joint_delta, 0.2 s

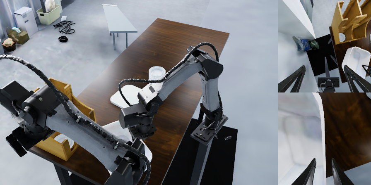R joints 65 105 74 -53 10 86, 174 0 75, 20 3 -98, -35 -93 -10, 40. L joints 13 77 99 -84 7 10, 277 354 328, 49 0 -87, 1 -100 1, 93. Camera -280 537 939, 49 -58 -65, -77 -64 0

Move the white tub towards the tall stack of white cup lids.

R493506481524499489501
